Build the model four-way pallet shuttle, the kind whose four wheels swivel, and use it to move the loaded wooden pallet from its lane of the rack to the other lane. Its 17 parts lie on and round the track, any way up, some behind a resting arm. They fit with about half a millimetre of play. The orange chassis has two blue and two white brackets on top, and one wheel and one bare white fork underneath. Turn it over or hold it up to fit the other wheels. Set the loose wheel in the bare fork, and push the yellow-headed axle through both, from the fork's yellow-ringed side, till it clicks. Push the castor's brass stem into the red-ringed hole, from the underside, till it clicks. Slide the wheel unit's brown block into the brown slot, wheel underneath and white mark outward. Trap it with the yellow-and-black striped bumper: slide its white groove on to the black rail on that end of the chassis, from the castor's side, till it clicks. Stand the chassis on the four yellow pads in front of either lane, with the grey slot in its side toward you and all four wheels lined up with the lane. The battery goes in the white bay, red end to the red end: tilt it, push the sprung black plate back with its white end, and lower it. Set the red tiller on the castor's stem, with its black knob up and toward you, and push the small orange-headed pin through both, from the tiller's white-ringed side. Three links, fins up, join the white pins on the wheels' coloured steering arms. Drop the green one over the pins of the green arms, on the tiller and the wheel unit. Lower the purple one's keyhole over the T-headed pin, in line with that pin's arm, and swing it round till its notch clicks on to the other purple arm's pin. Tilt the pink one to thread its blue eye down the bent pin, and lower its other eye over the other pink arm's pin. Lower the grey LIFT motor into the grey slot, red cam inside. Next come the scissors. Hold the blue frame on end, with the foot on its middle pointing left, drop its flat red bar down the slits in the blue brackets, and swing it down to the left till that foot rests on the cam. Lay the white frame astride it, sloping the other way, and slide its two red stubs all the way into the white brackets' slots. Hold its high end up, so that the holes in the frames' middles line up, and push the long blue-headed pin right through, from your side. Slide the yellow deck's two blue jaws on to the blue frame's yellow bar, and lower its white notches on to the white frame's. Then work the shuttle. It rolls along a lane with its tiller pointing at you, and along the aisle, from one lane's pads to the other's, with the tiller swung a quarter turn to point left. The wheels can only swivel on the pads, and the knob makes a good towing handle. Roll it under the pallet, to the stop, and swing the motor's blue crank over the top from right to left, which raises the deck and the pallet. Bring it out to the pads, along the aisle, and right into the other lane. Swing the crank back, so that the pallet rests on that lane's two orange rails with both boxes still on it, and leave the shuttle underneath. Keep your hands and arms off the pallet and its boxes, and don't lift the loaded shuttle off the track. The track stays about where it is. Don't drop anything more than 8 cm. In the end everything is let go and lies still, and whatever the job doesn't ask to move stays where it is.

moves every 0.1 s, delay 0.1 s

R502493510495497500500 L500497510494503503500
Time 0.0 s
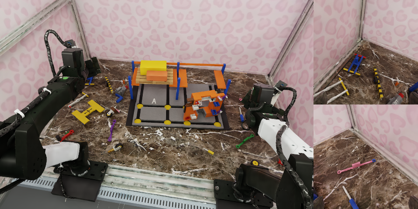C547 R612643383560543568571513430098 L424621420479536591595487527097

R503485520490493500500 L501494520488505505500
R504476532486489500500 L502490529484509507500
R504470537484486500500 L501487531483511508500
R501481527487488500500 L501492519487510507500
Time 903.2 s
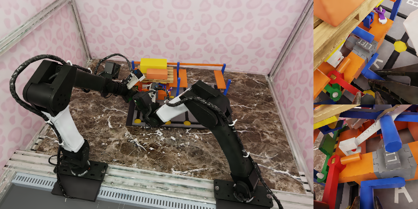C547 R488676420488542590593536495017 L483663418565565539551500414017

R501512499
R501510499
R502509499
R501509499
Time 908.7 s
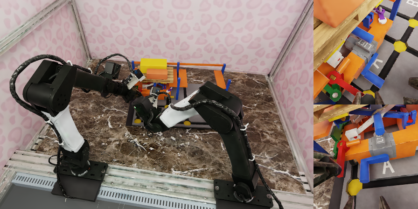C547 R491668406488544589594534496030 L483663418565565539551500414017

R545456466498501497500
R553478477494501491500
R555496489491500486500
R553509498489499483500
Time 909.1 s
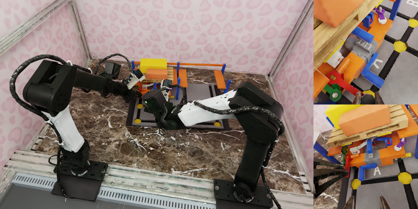C547 R502650397486543589594535498030 L483663418565565539551500414017

R552521505486496480500
R549526507485493479500
R538524506486491482500
R536525505485489484500
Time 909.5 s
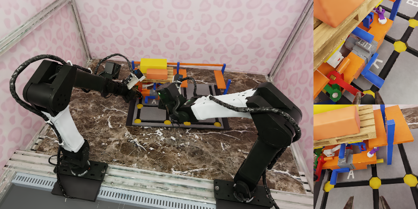C547 R517652401494552585598520495030 L483663418565565539551500414017

R535525505484488485500
R533523504485489486500
R536523503485488487500
R536522502485486488500
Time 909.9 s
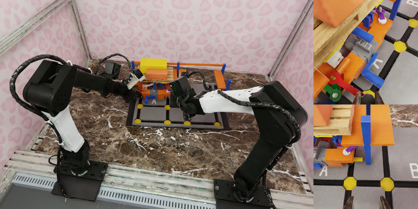C547 R529657405497563578600505500030 L483663418565565539551500414017

R534520502485486490500
R537518499485486492500
R536517497485484493500
R536515496485484494500
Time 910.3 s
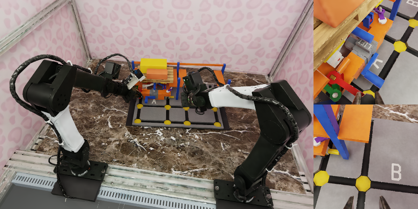C547 R542663408497573569599495509030 L483663418565565539551500414017

R537512493486483497500
R536510491486482499500
R535507490487481501500
R520503491491484502500
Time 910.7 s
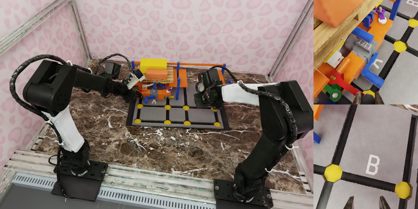C547 R558667408494581558598492521030 L483663418565565539551500414017

R518500489493483504500
R522499486494482505500
R530498484493481507500
R523496488495486506500
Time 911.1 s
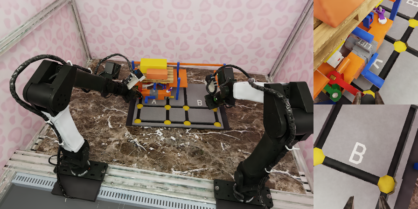C547 R568669406487585551594495533030 L483663418565565539551500414017

R517493485498485508500
R516493482499483510500
R523492478500482512500
R530487476503484513500
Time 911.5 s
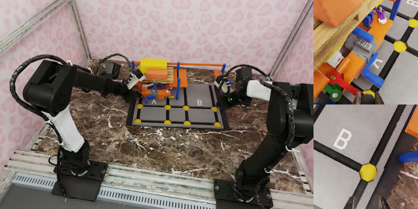C547 R579668404479585548591499542030 L483663418565565539551500414017

R524482476506483514500
R518479476509483515500
R516475477512484515500
R512474478514486514500
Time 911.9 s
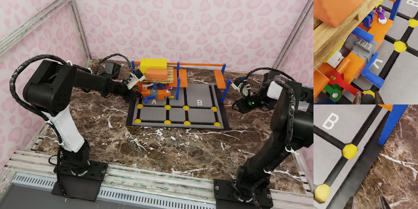C547 R594665398468581550587503550030 L483663418565565539551500414017

R507474480514488513500
R498479485511490512500
R498477486512491511500
R503475486514493511500
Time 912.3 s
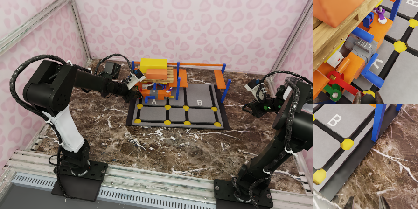C547 R602661394460573556582501557030 L483663418565565539551500414017

R505475485514495511500
R504475486513496511500
R494480491509496510500
R489484494506496509500
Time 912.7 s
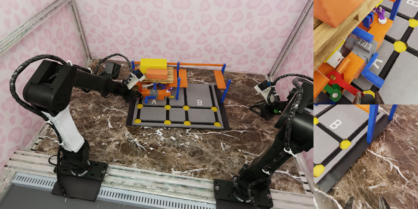C547 R607657391457565563581497558030 L483663418565565539551500414017

R487488496504497509500
R488489496502498509500
R488489496502499509500
R489490496501499509500
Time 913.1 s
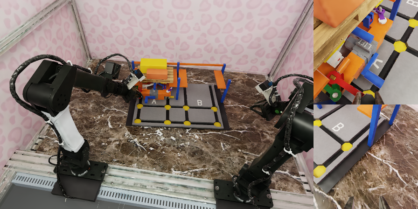C547 R607656390455563563580496560030 L483663418565565539551500414017

R491491497501499508500
R493494497501500506500
R496496498501500504500
R498499499
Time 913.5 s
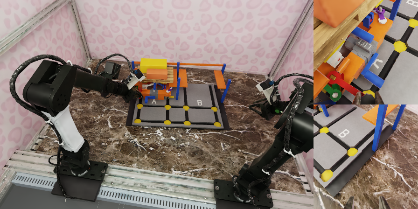C547 R604653390451560564579499561030 L483663418565565539551500414017

hold
R500502499
R500503499
R500503499
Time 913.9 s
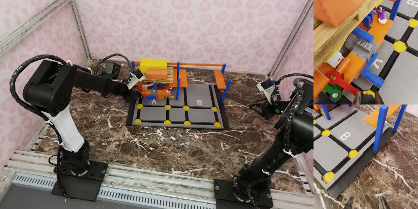C547 R604653390450558564579500561030 L483663418565565539551500414017

R500503499
R500503499
R500503499
R500503499
R500503499
R500502500
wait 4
L500500497
L501500495
L501500494
L500500491
L500500488
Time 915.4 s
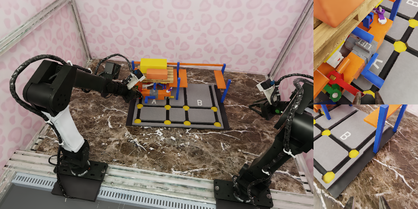C547 R604653390450558564579500561030 L483663418566565539551501414017

L500500488
L501499486
L501499484
L501500485
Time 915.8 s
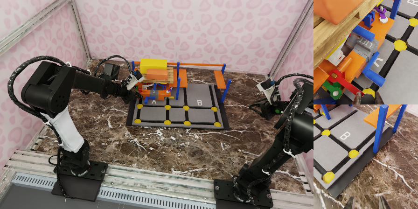C547 R604653390450558564579500561030 L482663417565564540551502414017

L500500484
L500500485
L500500485
L500500488
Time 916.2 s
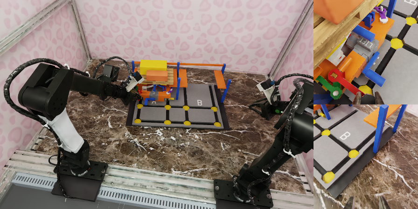C547 R604653390450558564579500561030 L482663415565564540551502414017

L501499491
L501499492
L501499492
L501500492
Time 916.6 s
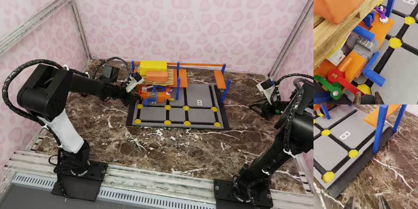C547 R604653390450559564579500561030 L482663414565564540551502414017

L501500493
L501500494
L501500496
L501500497
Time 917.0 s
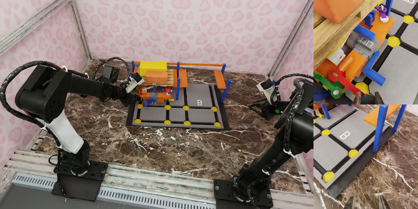C547 R604653390450559564579500561030 L482663413565565540552501414017

L501500498
hold
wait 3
L500500491
L500500483
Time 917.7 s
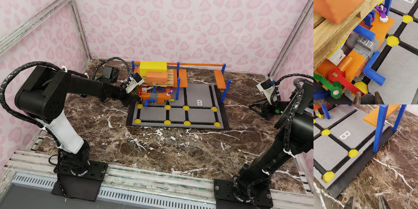C547 R604653390450559564579500561030 L482663412565565540552501414017

L499500475
L499500473
L497500473
L497500474
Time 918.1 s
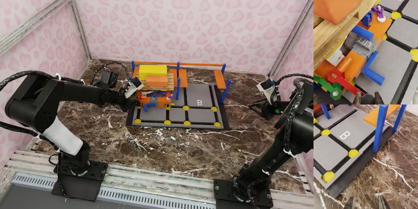C547 R604653390450559564579500561030 L482663403566565538550500413017

L497500475
L497501476
L496501476
L496500476
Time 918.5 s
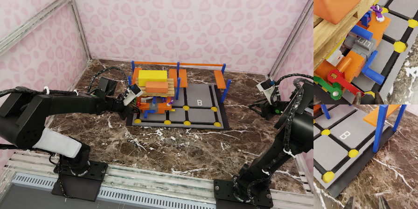C547 R604653390450559564579500561030 L481663393567564538549500413017

L496500478
L496500482
L496500486
L497501494500497501500
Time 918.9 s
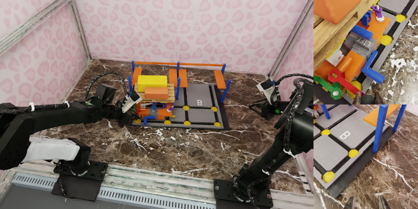C547 R604653390450559564579500561030 L481663384567564538549500413017

L497501496
L497501498
L497501496
L498501495
